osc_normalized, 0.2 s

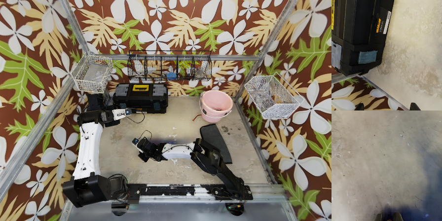R 229 222 18, 33 54 -77, 85 -53 0, 8. L 337 334 277, 64 -12 -76, -76 -21 -61, 45. Camera -116 65 882, 63 0 -78, 0 -100 0

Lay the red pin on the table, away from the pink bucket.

[-0.001, -0.001, -0.002, 0.000, 0.000, 0.000, 1.00, 0.000, 0.000, 0.000, 0.000, 0.000, 0.000, 0.04]
